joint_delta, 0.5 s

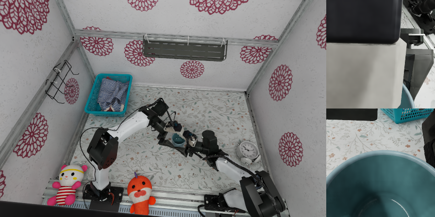R joints 25 79 28 22 -41 -17, 263 -63 126, 33 87 -37, 93 -36 -2, 72. L joints -35 111 90 -51 53 64, 260 -47 165, -31 -75 -59, -94 35 5, 91. Camera -112 -1 972, 57 4 -82, 8 -100 1

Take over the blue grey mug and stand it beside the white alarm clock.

R500500500500500500492 L589507620275522646501
